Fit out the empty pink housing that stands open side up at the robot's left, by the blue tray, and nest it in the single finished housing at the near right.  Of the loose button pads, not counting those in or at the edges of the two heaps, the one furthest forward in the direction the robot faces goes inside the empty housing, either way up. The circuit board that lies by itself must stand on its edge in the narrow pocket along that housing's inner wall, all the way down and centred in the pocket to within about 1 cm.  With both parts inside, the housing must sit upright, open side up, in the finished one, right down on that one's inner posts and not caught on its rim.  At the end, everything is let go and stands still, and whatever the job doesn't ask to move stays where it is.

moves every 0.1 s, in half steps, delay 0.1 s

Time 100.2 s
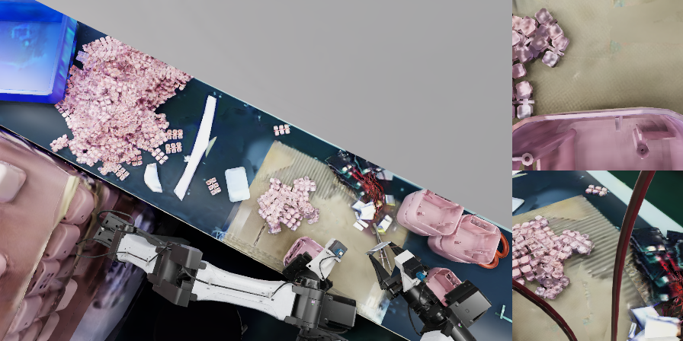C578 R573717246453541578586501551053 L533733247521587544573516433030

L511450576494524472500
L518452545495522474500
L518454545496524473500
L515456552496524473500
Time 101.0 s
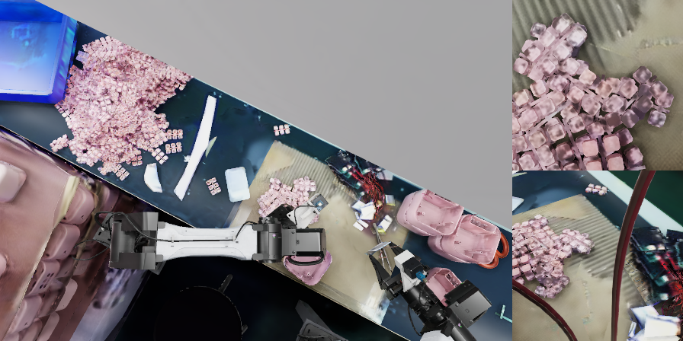C578 R573717246453541578586501551053 L527732271533587537563509423030

L500462564497528475500
L509456553500520476500
L514456555501522473500
L515458557500524471500
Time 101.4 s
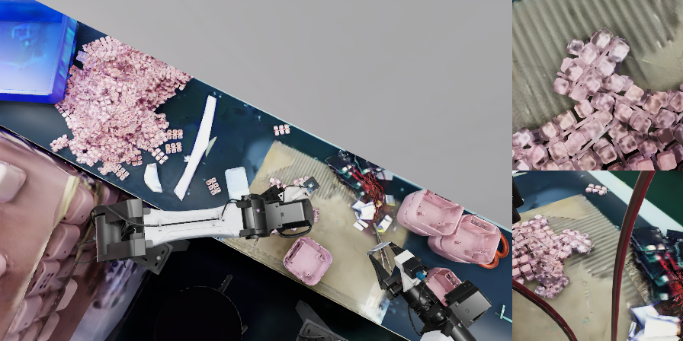C578 R573717246453541578586501551053 L523734281537587533556507418030

L503466565501528473500
L510460555501522473500
L514458555503524472505
L516460554505526472505
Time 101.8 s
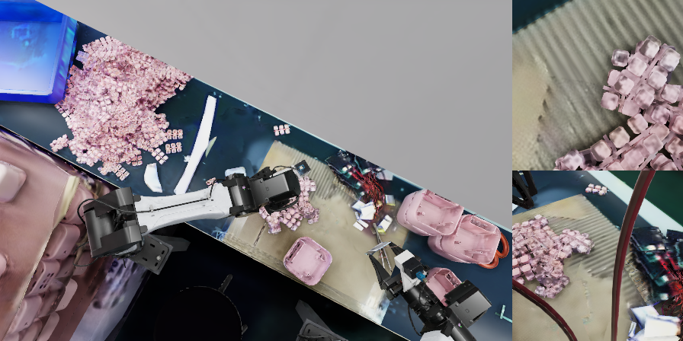C578 R573717246453541578586501551053 L518736291541586528550504413032

L508468565505530472500
L510462555505522473500
L512462556505524473500
L515464557506528471500
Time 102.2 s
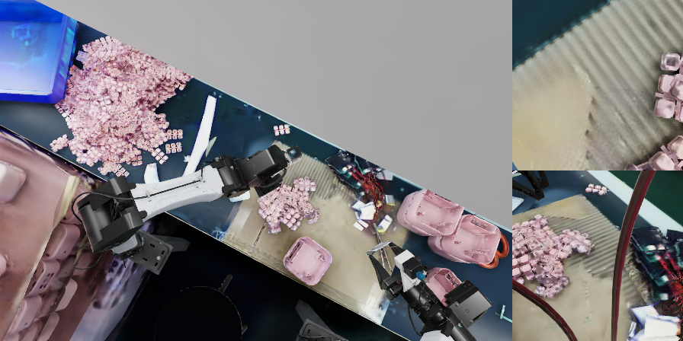C578 R573717246453541578586501551053 L514739301546586524543502410034

L508472567505530472500
L508476556506522475500
L508482556507524477507
L508492556506528480507
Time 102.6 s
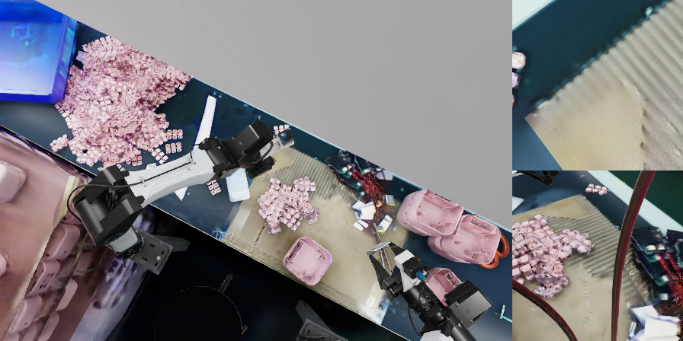C578 R573717246453541578586501551053 L511739312553583520536500407037

L504498562504530480500
L506490557504524480500
L514476551508522479500
L527462545511524475500
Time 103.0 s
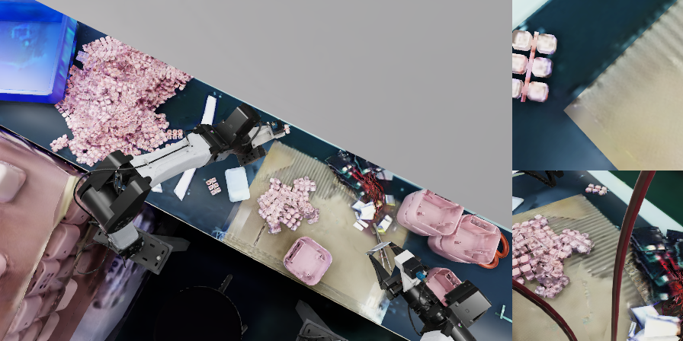C578 R573717246453541578586501551053 L506745319554583513529497404041

L529460544511522475500
L524466544509518476500
L521468541508514479500
L524466533509514481500
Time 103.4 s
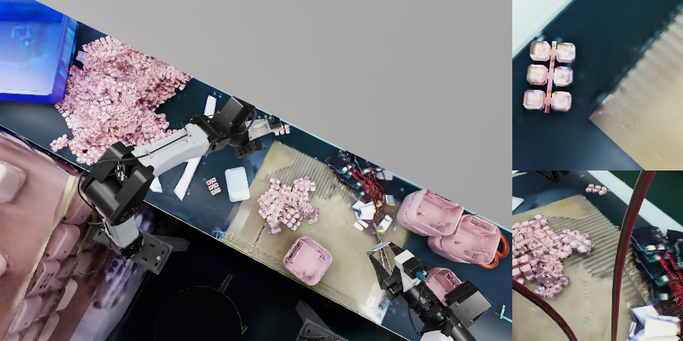C578 R573717246453541578586501551053 L505746324557581510522496403041

L527462530509514481500
L524462529509512481500
L520466528507510481500
L518468529506510484500
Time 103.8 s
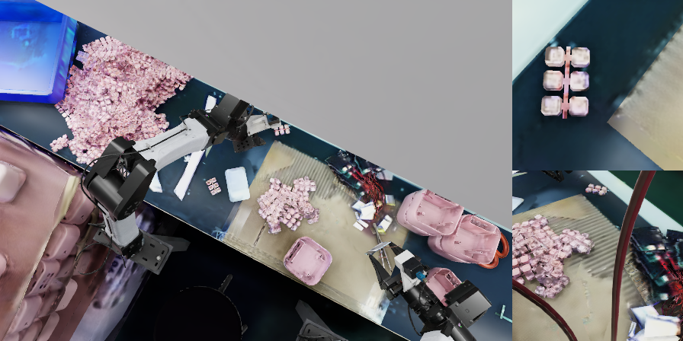C578 R573717246453541578586501551053 L505746327560580508518497402041

L520468524506508484500
L524464518506506484500
L523464512506506484500
L522466510507506486500
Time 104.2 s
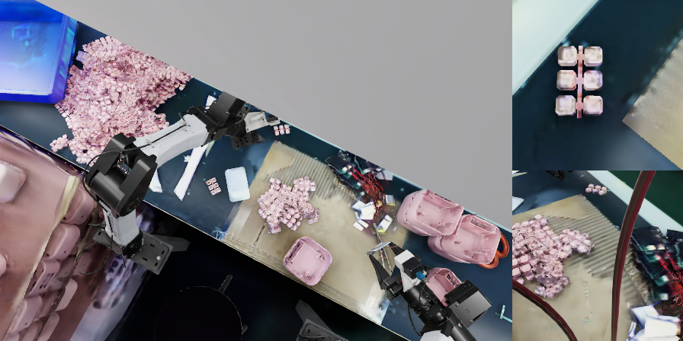C578 R573717246453541578586501551053 L505747328560579508517497401041

L523466512507506486500
L523466512505504487500
L521466512505504487500
L517472512506502489500
